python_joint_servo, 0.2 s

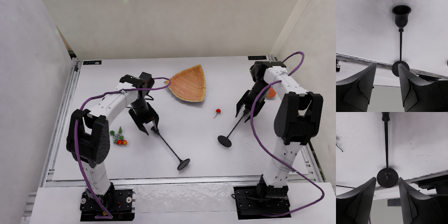R joints -3 120 97 -78 -8 37, 330 -274 89, -18 14 -97, -63 -77 0, 41. L joints -24 108 86 -71 9 -54, 271 131 107, -11 -11 -99, 53 -85 4, 42. Camera -97 42 888, 50 2 -87, -1 -100 -2
right.servo_j([-0.049, 2.088, 1.695, -1.357, -0.136, 0.637])
right.gripper.move(0.041)
left.servo_j([-0.413, 1.889, 1.504, -1.243, 0.157, -0.949])
left.gripper.move(0.042)

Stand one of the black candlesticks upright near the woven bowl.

right.servo_j([-0.042, 2.088, 1.657, -1.339, -0.153, 0.651])
right.gripper.move(0.040)
left.servo_j([-0.485, 1.944, 1.564, -1.286, 0.218, -1.074])
left.gripper.move(0.040)
